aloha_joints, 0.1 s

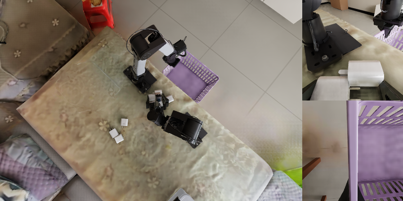R joints 169 98 35 -13 2 -18, -269 -169 -52, -21 8 -97, -9 99 10, 3. L joints -67 101 8 56 50 33, -13 -65 19, -50 -78 -38, -83 56 -6, 92. Camera 128 47 987, -10 -11 -99, -74 67 0
[-1.164, 1.764, 0.147, 0.975, 0.875, 0.584, 1.00, 2.941, 1.719, 0.609, -0.235, 0.037, -0.307, 0.04]

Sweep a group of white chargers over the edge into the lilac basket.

[-1.360, 1.818, 0.095, 1.154, 0.700, 0.384, 1.00, 2.942, 1.721, 0.612, -0.235, 0.031, -0.303, 0.00]
